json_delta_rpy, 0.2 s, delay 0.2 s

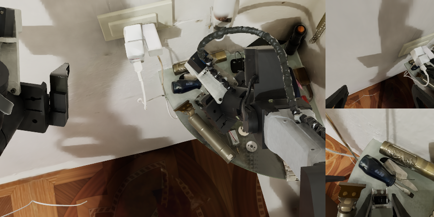R 374 -72 20, 37 52 -77, 82 -58 0, 30. L 273 173 295, 82 1 -57, -1 -100 -3, 93. Camera 53 -31 807, 34 5 -94, 13 -99 0

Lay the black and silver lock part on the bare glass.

{"right": {"position": {"x": -0.1, "y": 0.8, "z": 0.1}, "grip": 0.31}}
